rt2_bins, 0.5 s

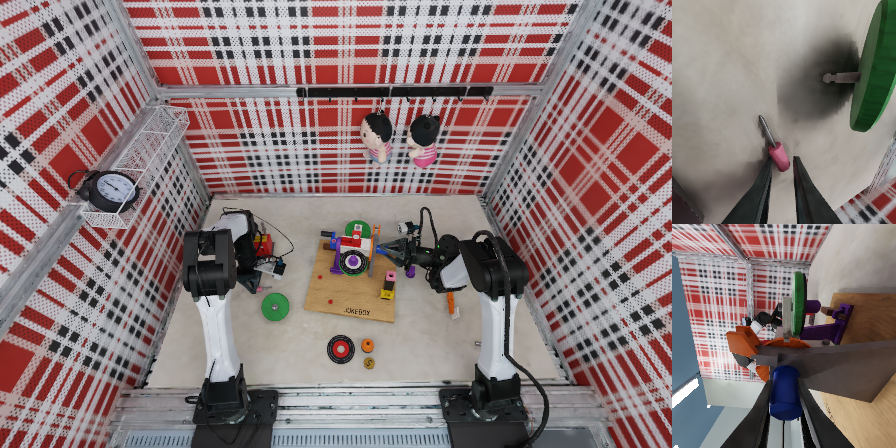R 398 -93 128, 19 98 3, 8 2 -100, 26. L 329 317 18, -39 -8 -92, -92 7 39, 23. Camera -126 56 880, 64 0 -77, -1 -100 0

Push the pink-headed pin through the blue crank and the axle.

0 128 128 128 128 128 128 193 128 128 128 128 128 129 191
